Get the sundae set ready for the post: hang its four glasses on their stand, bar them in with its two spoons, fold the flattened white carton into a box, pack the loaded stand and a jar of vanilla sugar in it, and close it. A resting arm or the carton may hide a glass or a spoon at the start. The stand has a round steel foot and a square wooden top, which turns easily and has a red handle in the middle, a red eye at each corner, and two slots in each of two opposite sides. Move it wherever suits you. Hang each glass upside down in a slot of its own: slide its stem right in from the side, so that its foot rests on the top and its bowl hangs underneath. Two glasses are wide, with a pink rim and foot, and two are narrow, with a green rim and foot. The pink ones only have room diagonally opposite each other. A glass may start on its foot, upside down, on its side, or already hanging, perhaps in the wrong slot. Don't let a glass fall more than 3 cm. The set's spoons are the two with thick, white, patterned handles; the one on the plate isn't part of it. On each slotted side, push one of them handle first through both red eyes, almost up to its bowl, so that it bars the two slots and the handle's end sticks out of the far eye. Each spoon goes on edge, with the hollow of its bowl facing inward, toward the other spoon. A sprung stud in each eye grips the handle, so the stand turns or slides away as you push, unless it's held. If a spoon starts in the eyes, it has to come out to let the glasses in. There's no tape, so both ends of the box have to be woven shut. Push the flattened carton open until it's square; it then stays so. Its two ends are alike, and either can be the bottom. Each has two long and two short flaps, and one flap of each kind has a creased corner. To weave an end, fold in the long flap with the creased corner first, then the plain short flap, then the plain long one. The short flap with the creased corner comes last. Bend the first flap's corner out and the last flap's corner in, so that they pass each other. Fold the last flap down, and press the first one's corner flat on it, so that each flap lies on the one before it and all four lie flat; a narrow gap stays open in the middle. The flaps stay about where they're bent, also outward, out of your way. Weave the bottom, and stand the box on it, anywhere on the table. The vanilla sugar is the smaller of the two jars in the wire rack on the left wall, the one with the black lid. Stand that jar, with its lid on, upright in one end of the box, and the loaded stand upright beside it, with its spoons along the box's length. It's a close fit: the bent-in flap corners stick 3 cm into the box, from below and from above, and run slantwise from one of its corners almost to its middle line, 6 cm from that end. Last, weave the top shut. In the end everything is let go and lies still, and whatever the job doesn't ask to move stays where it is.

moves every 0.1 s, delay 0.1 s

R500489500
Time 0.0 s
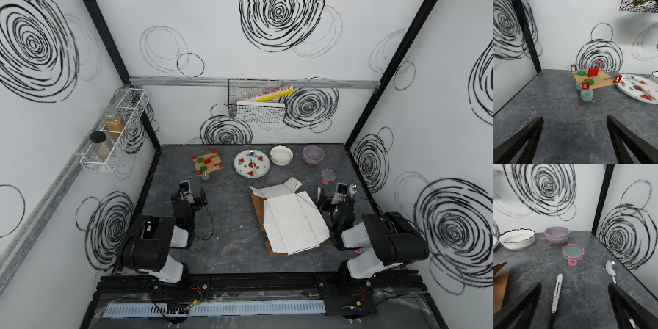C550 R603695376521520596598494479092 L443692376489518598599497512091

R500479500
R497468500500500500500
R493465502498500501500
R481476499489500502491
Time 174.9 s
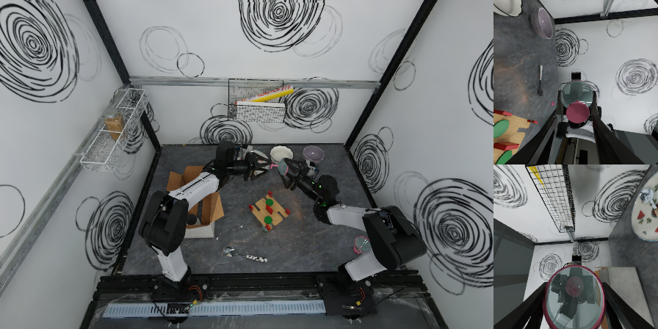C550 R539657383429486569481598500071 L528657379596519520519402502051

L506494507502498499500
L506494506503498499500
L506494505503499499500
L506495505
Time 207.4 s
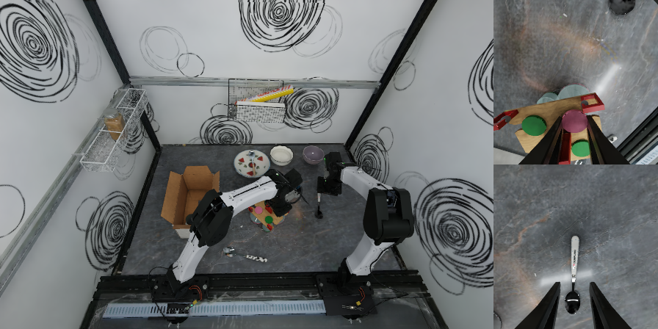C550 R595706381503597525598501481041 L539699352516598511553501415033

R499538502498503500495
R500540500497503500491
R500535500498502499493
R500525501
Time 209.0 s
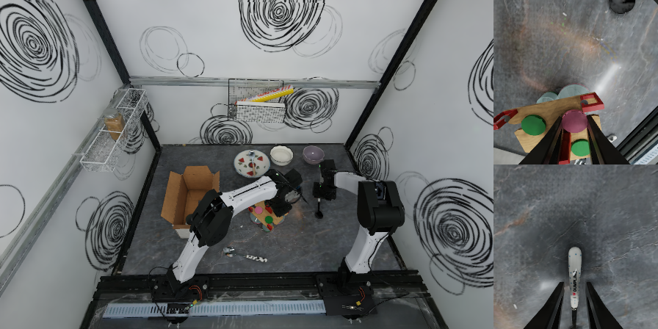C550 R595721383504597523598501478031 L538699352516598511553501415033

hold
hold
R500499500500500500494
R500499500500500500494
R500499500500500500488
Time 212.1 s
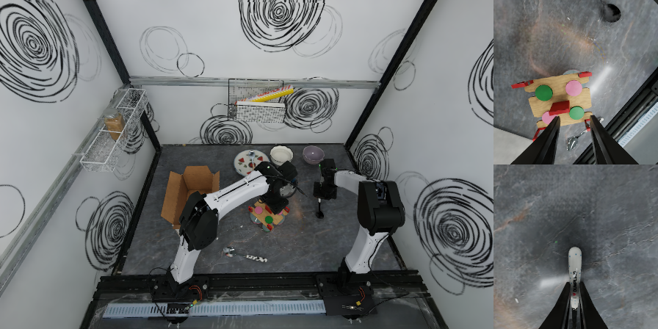C550 R595716382505598521598500478013 L529684347524597507563490423043

R481446494504504505500 L482461490494477470500
R469447485504507509500 L490467494495480473500
R460446480504509512500 L495473496495483476500
R453445478506513516500 L496476497496484478500
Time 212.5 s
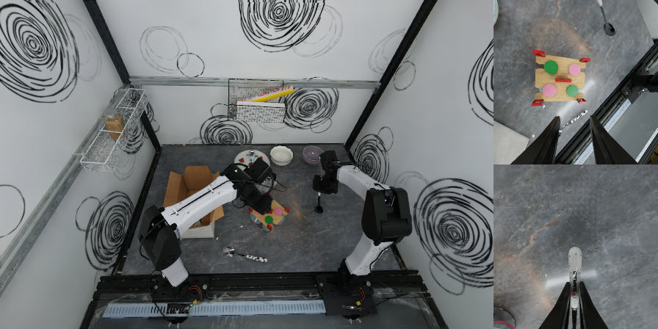C550 R587701380501597526597506475013 L520673342545588511574469440043

R449443478508516519500 L493477496495485479500
R446446477509520522500 L486469494495481475500
R444449477509523525500 L480462493495478472500
R442451477510525527500 L479461491495478471500
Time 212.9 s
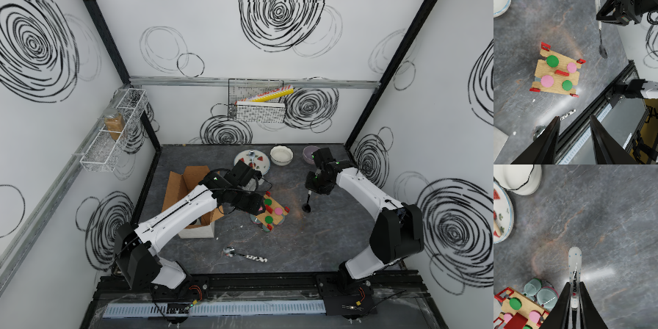C550 R570686372489593535590524463013 L513667337559579516576451457043

R443453477510526529500 L482461492495479472500
R443459477509526528500 L489469496495484477500
R444463479509526527500 L494477500495487481500
R448472483508524522500 L500485504497492487500
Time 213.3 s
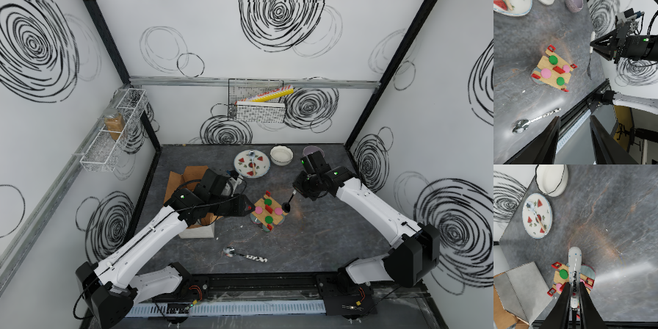C550 R549673363474585546572548451013 L506657333572565526570433475043

R453478486507522519500 L504492506499496492500
R466483493506519514500 L506494507501499495500
R475484499506516512500 L506495508502500496500
R488486506506512508500 L505496508502500497500
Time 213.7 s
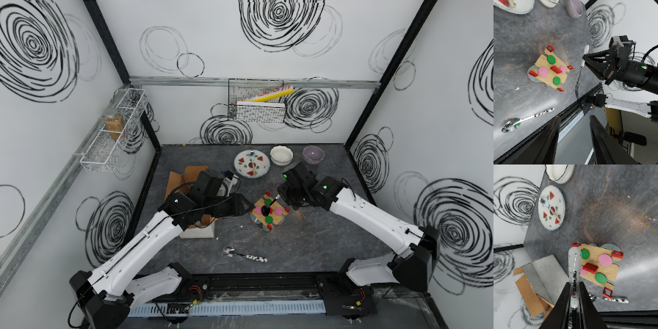C550 R536669355470580552558558443013 L505656332574562526567429479043

R494488509505509506500 L505496508502500497500
R498489510505506504500 L505497507502500498500
R497490509505504503500 L504499505
R497490509504502502500 L502499503
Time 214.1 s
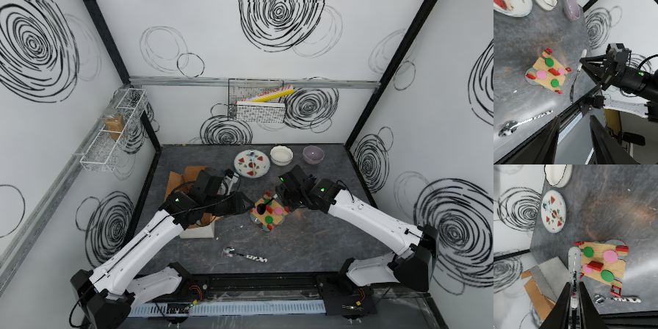C550 R535669356472579555552561440013 L506655334575560528566428478043

R497490508504501502500
R497491507504501502500
R498492505503501502500
R499495503
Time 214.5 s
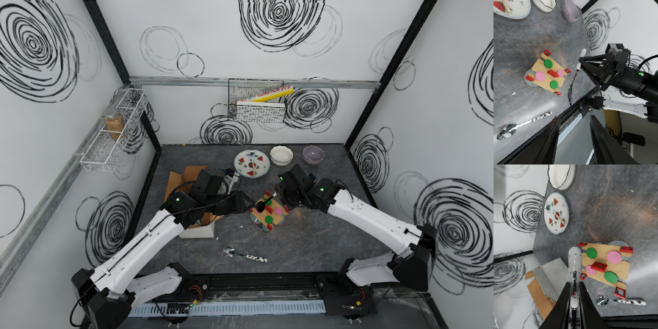C550 R534667357472577557551563441013 L507655335575559528565428478043

R499496501
R500498501
hold
hold
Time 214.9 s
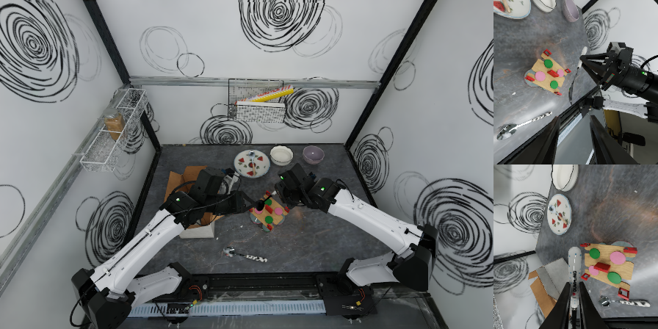C550 R534666358471576558550564442013 L507655335575560528565428478043

hold
L503506503501501500500
L507512506501502499500
L514519511502503499494
L519521513503503498494
L525517514504503497491
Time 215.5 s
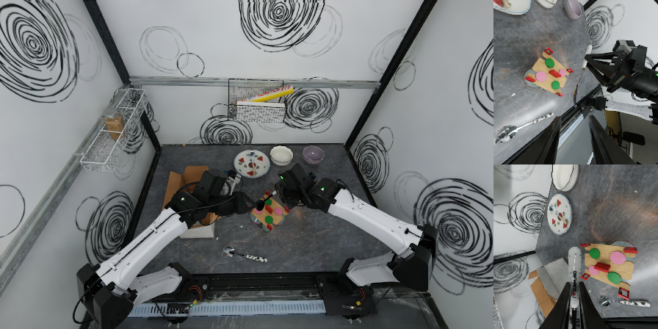C550 R534666358471576558550564442013 L509661337575561526566428479038

L528513512504502497494
L527507509504502497495
L522504508504500497500
L515503507504499498500
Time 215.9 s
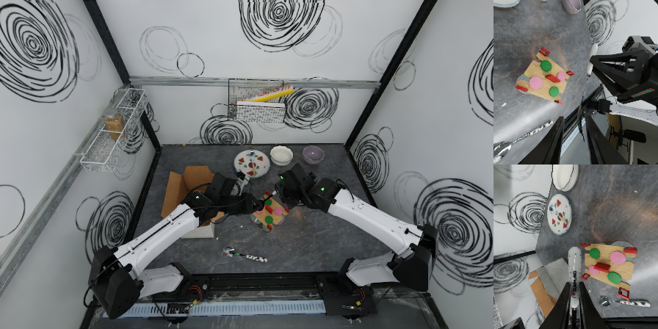C550 R534666358471576558550564442013 L516666340577560524564427476031

L512503507503498498500
L508502505
L506501503
L504500501
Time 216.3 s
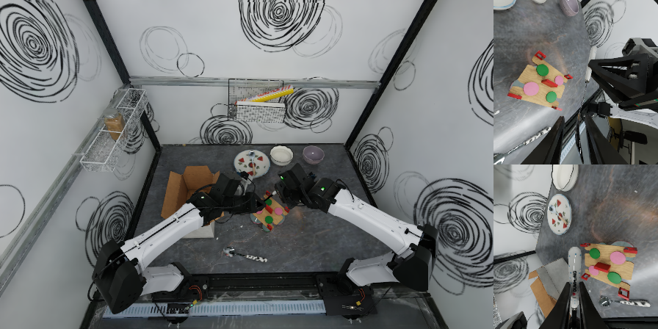C550 R534666358471576558550564442013 L518667342577558526564427475031

L503500500
L502501500501499500492
L502501500500499500492
L502501500500500500484
